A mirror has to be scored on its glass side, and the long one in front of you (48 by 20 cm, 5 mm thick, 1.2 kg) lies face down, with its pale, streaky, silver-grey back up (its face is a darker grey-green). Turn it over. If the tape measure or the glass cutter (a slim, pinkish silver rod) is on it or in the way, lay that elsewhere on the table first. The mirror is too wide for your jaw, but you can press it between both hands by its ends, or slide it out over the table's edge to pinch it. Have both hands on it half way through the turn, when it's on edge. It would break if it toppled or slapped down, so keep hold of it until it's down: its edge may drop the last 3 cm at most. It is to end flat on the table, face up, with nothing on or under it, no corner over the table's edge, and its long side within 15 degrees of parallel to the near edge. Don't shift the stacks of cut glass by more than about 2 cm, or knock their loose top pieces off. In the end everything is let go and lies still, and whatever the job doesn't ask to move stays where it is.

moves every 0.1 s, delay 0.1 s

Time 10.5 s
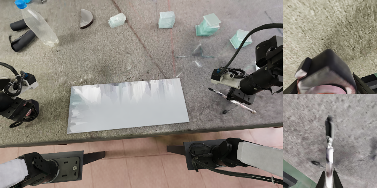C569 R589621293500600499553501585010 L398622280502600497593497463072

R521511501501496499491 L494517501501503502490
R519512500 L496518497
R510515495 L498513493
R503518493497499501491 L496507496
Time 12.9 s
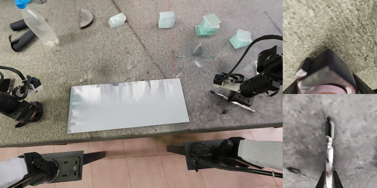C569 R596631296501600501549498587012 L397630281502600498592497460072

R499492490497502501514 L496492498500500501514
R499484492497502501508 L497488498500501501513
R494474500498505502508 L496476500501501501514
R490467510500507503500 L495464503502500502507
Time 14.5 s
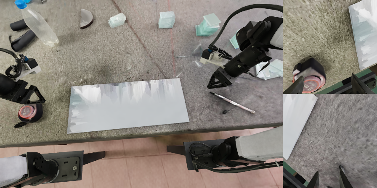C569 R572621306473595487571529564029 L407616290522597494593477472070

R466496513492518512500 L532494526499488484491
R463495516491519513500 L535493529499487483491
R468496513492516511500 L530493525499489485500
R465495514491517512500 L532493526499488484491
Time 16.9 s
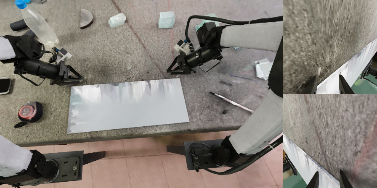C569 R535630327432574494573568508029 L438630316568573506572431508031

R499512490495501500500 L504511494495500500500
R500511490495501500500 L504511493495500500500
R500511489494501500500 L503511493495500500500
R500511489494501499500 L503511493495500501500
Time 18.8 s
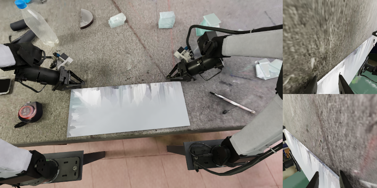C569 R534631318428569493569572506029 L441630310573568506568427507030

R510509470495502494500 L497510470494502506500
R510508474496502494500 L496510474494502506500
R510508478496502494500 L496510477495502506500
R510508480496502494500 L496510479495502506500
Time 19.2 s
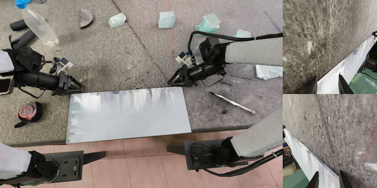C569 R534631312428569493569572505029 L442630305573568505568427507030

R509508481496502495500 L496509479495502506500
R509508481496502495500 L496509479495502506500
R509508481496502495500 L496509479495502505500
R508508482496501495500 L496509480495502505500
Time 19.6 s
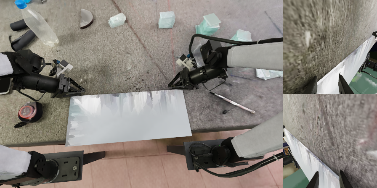C569 R535631309428569493569572505029 L442630302573569505568427507030

R508508484496501495500 L495509482495502505500
R508508487496501495500 L495509484495502505500
R508508488496502495500 L495509486495501505500
R508508489496502495500 L495509486494501505500
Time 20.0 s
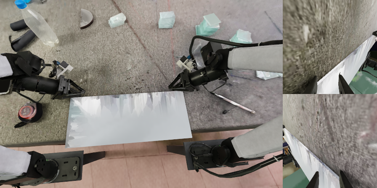C569 R535631307428569493569572505029 L442630301573569504568427506030

R508508489496501495500 L495509486494501505500
R508508489496501495500 L495509486494501505500
R507508489496501495500 L495509486494501505500
R507508489496501495500 L495509486495501505500
R508508489496501495500 L495509486495501505500
R508508489495502495500 L495509486494501505500
R508508489496502495500 L495509486494501505500
R507508489496501495500 L495509486494501505500
R506504497497501496500 L495507491495501505500
R506500505498501496500 L495505496496501505500
R505487512501501496500 L495497505498501504500
R503475518504500496500 L495489513499501503500
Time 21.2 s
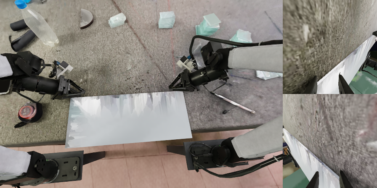C569 R535630307430571492570571504029 L442630301572569504569428506030

R502466512511497494500 L495481513503503504500
R503462502517494491500 L497474512507505503500
R501463491521491488500 L497474504511508505500
R501469486523490486500 L497472501516511506500
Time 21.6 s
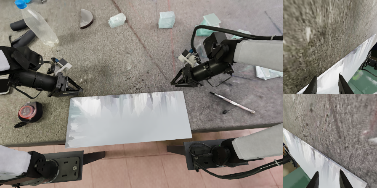C569 R536622309435576496575565511029 L440628302570571501571430507030

R499485476521490485500 L496472499519513507500
R498497471519490483500 L496475495518514508500
R496502470519491483505 L496478491517515508505
R496503472519492483505 L497480488516516508505
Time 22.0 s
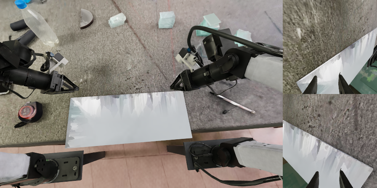C569 R533616301445583506579549536030 L439621301565576505575435488031

R497502473519494483505 L498481486515516508500
R498503475519495483500 L498482486515516508500
R499503476520496483500 L499482486515516508500
R500503478521497484500 L499483485515516508500
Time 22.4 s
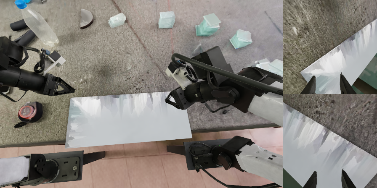C569 R528616290456588517578528556036 L437616298560580508577445469034

R500503479521498484500 L499483485515517508500
R501502481522499484500 L499483485515517508500
R501502483523500484506 L499483485515517508505
R502501485524501485506 L500483485515517508505
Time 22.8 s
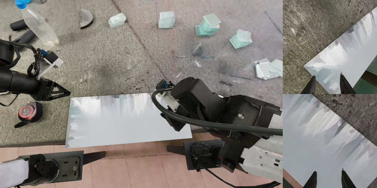C569 R523618278466589529571504571037 L436611294555583512576457451035

R502499486524501486506 L500483485515517508500
R502499487525501486500 L500483485514516507500
R500498487525501487500 L499484484514516507500
R496494488526501489500 L499484485514516508500
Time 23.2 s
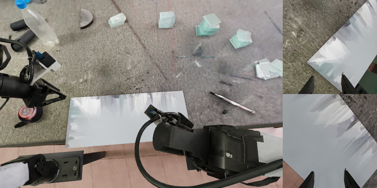C569 R521619269475587542561480577044 L435607291550585516571469437039

R489488489527500493500 L499484485514516508500
R483484488527499496500 L498484485514516508500
R482484486526497497506 L498485484514516508505
R480485483525496498506 L498485485514516508505
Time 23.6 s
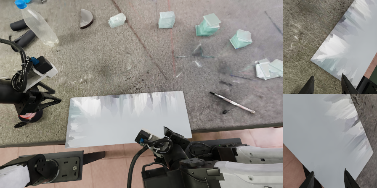C569 R521622260487579560546452574044 L435602288546586521563485424039

R479486481524495499505 L498485485514516508500
R477487479523494499500 L498485485513516508500
R477489478522493499500 L497485485514515508500
R476490477521492499500 L497485486514515508500
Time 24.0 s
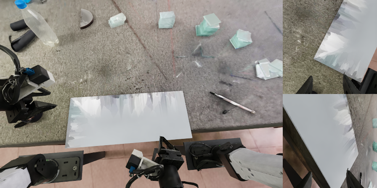C569 R517621251491562578527427562051 L434597283543586526549502413043

R479498481520492498500 L497484487514515507500
R482505486519491498500 L497484487514515507500
R487514494519490496500 L497483487515515508505
R489519498519489495500 L498480488516516508505
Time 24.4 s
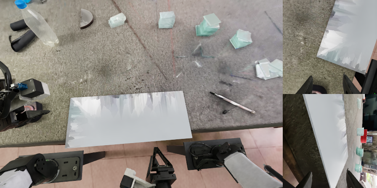C569 R513623245489546588513413547051 L433593278540586532536517408044

R490519505518489494500 L499479488516516507500
R490517509517489495500 L499478489516517507500
R489509517512491498500 L501477493516515506500
R489502522507493501500 L502479496514513504500
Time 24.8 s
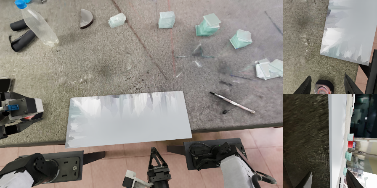C569 R513632246485532594499405532051 L431590274537585537522531407048

R491495525505495500500 L503481497512510503500
R494492524505496498500 L503483497510508502500
R493489518505496499500 L504483497509507501500
R493487512504496500500 L504485498507505500500
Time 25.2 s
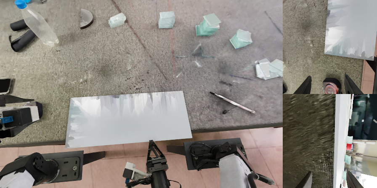C569 R512635252484529594498404529051 L431588273537584541513539409048

R493488510503496502500 L504486499507504500500
R494488510502497502500 L504486499506503500500
R494488512502497502500 L504486499506503500500
R494488513502498502500 L504486499506503499500
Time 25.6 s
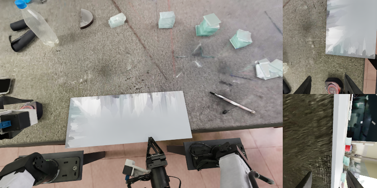C569 R511635255482528594497404528051 L431587272537583542509542410048

R495488513503498501500 L504486498506503499500
R496488510503498501500 L504486498505502499500
R496488507503498501500 L504486499505502499500
R496488504503498502500 L504487500505501499500
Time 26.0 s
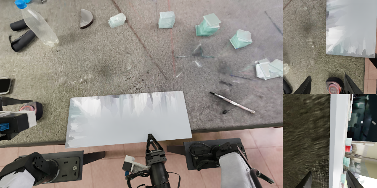C569 R511635258482528594496404528051 L431586272538583542507543410048

R495489504502498503500 L504488500505501499500
R496489504502498503500 L505488499504501499500
R496489504502498503500 L505489499504501499500
R496488504502499503500 L505489499504501499500
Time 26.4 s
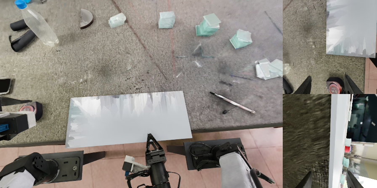C569 R511634258482528594495404528051 L431586272538582542507543410048

R496489504502499503500 L505489499503501498500
R496489504502499503500 L505489499503501498500
R496489503502499503500 L505489499503501498500
R496489503502499503500 L504489499503501498500
R496489504502499503500 L504489499503501499500
R496489503502499504500 L504489500504501499500
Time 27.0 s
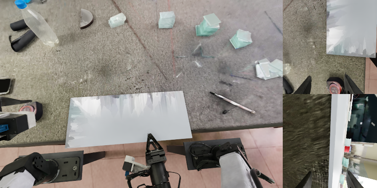C569 R511634258482528594495404527051 L431586272538582543506544410048

R496489504502499504500 L504489500503500499500
R496489503502499504500 L505489499503500498500
R496489504502499503500 L505489499503500498500
R496489503502499504500 L504489499503500498500
R496489503502499504500 L505489499503501498500
R496489504502499504500 L505489499503501498500
R496489503502499504500 L504489499503500498500
R496489503502499503500 L504489500503500499500
R496489503502499504500 L504489500503500499500
R496489503502499504500 L505489499503501498500
R496489503502499504500 L504489499503500498500
R496489503502499504500 L504489499503500499500
R496489503501499504500 L504489499503500499500
R496491503501499504500 L505489499503501498500
R498494503 L505489499503500498500
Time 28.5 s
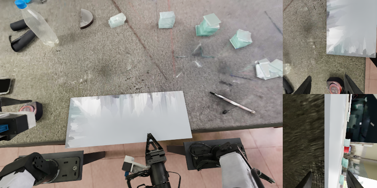C569 R510633258480527594496404527051 L431586272538582543506544410048

R499497502 L504489499503501499500
R499497502 L505489499503501498500
R499497502 L505489499503501498500
R499498502500500501460 L504489500503500499500
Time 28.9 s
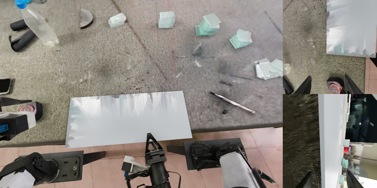C569 R510632258480527594497404526051 L431586272538582543506544410048

R499498502500500501460 L504489500503500499500
R500498502501500500469 L504489499503500498500
R499495502502499500487 L504489499503500498500
R498494502502499501489 L505489499503501498500
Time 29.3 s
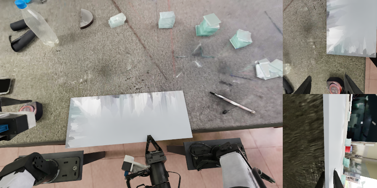C569 R510633258481528594497404528011 L431586272538582543506544410048

R498494502502499501489 L504489499503501499500
R498494502502499501489 L504489499503500499500
R498488500503498501490 L504489500503500499500
R498481498504497502490 L504489499503500498500
R496467500503496503490 L504489499503500498500
R494455502502496504491 L505489499503501499500
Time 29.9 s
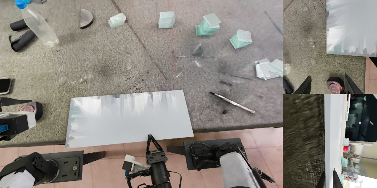C569 R511631259481526595497403526009 L431586272538582543506544410048

R494449506496496503491 L504489499503501499500
R496450510490496503493 L504489499503500498500
R498454515485498501494 L504489499503500499500
R501458517483498498495 L504489500503500499500
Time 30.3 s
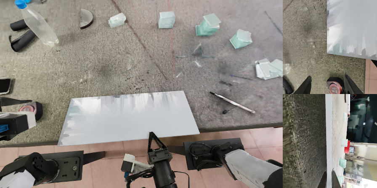C569 R511617260479535591498406535006 L431586272538582543506544410048

R501461519483498498495 L504489499503501499500
R501463521483498498495 L504489499503500498500
R501466522482498498495 L504489499503500498500
R498467523481497499495 L504489499503500499500
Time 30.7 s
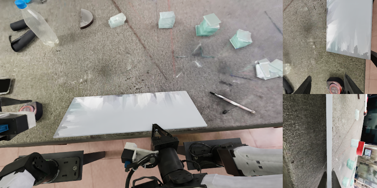C569 R513608266481557580496418557006 L431586272538582543506544410048

R496468523480496499495 L504489499503501499500
R495470522479495498495 L504489499503501499500
R495472523478495498495 L504489499503501499500
R495474523478494498495 L504489500503500499500
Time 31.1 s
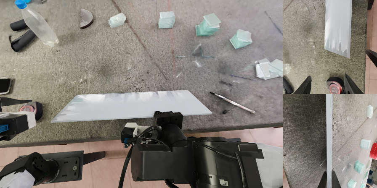C569 R514600274484574565496434575006 L431586272538582543506544410048

R494479517483494499495 L504489500503500499500
R493485511489494500495 L504489499503500498500
R491489507492494500495 L504489499503500498500
R491490506493494500495 L505489499503501498500
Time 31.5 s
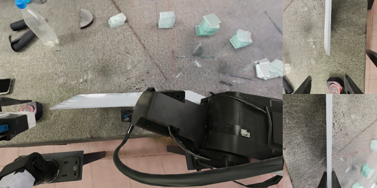C569 R515595281485585551496448586006 L431586272538582543506544410048

R491491504494494500495 L504489499503501499500
R491493501496494500495 L504489499503500499500
R491494499498494501495 L504489500503500499500
R491494499498494501495 L504489499503500499500
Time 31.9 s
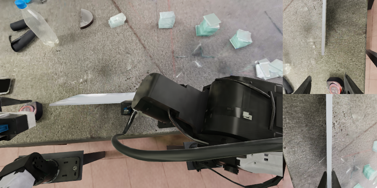C569 R515594282485587547496452588006 L431586272538582543506544410048

R491494499498494500495 L504489499503500498500
R491494499499494500495 L504489499503500498500
R491494498499494501495 L505489499503501499500
R491495498499494501495 L505489499503501499500
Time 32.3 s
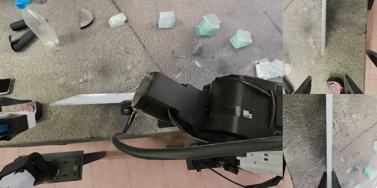C569 R515594283485587546496453588006 L431586272538582543506544410048

R491495498499494500495 L504489499503500498500
R491495498499494500495 L504489499503500498500
R491495498499494501495 L505489499503501499500
R491494498499494501495 L504489499503501499500
R492495498499494500495 L504489499503500498500
R491495498499494501495 L504489499503500499500
R491495498499494501495 L504489500503500499500
R492495498499494500495 L504489499503501499500
R491495498499494500495 L504489499503500498500
R491495498499494501495 L504489499503500498500
R491495498499494501495 L504489499503500499500
R491495498499494500495 L504489500503500499500
R491495498499494500495 L504489499503501499500
R491494498499494501495 L504489499503500498500
R492495498499494501495 L504489499503500498500
R491494498499494501495 L504489499503500499500
R491495498499494500495 L504489499503500499500
R491495498499494500495 L504489499503501499500
R491494498499494501495 L508494505503501498500
R492495498499494501495 L511498512503502499500
R492494498499494501495 L518509516
R491495498499494500495 L523523514497499497500
R491495498499494501495 L521525508494496496500
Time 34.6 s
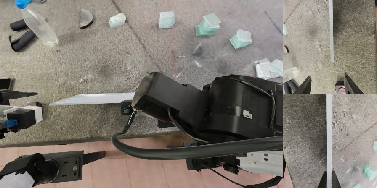C569 R515594283485587546496453588006 L434587278539580546500550413048

R491494498499494501495 L520526507494493497493
R491495498499494500495 L520527510495493497493
R491495498499494500495 L516524507495493498500
R491494498499494501495 L510518502495493498485
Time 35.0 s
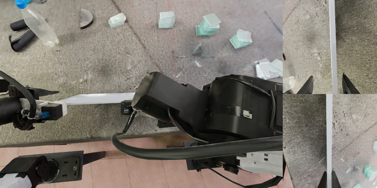C569 R515594283485587546496453588006 L442596283541580545500549413041

R491494498499494501495 L506512501496494498485
R491494498499494501495 L504507500496496499476
R491495498499494501495 L502503498497497499483
R491495498499494501495 L502501498498498499492
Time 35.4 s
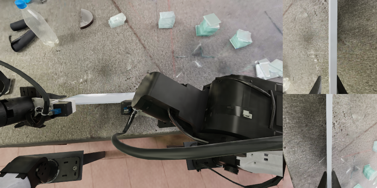C569 R515594283485587546496453588006 L443600284539581544503547412014

R492494499499494500495
R492494499499494500495
R492494499499494500495
R492495499500495500495 L501499499499499499491
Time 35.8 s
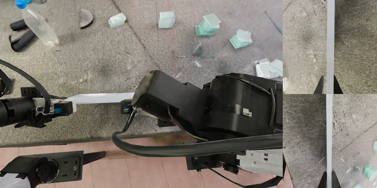C569 R515594283486588546496453588006 L443600284539581544504546411009

R492495498500495501495 L501499499499499499491
R493495498500494500495 L501498500500499499495
R493495498500494501495 L501498500500499499495
R492495498500494501495 L501498500500499499495
R493495498500494500495 L501496498
R493495498500494500495 L501494497
R492497499500494501495 L501494497
R492500500500494501495 L501494498
R493501500500494500514 L501494498
R493502501500494500507 L501494498
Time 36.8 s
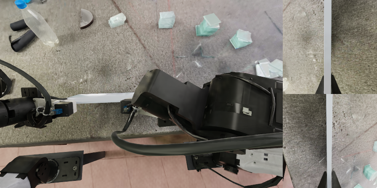C569 R515594283485588546496453588007 L443600284539581544503546411006

R495508504499494503519 L501494498
R500516506498496505511 L501494498
R520519505497496505508 L501494498
R535516502497495505500 L501494499
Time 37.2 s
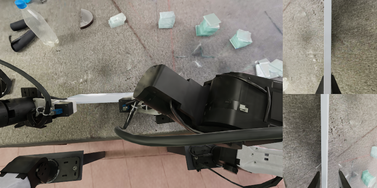C569 R513595286479586546494452587026 L443600283539581544504546411006

R532509499497495505500 L501494500
R530507498497494506500 L502495501
R532511499497493506500 L502495501
R529512498497493505500 L502496501
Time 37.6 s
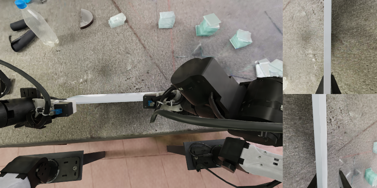C569 R526597288474585546497452587027 L443600283538582543504545411006

R528510497497491506500 L502497501
R528511497496491507500 L501497501
R526511496496491506500 L501497501
R520510495497489506500 L501497501
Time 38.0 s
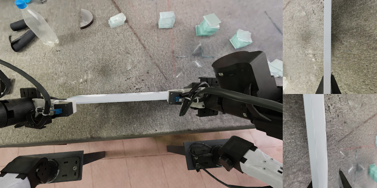C569 R539598290468583546501452588027 L443600283538582543505545411006

R515510494497489506500 L501497501
R512510494497490505500 L501497501
R507508493497490505500 L502497501
R504508494498491505500 L502497501
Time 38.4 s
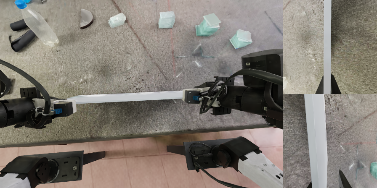C569 R547599291464582544500453588027 L443600283538582543505545411006

R502508494498492505500 L501497501
R499507494497493504500 L501497501
R498507494497495504500 L502497501
R498506495497496504500 L502497501
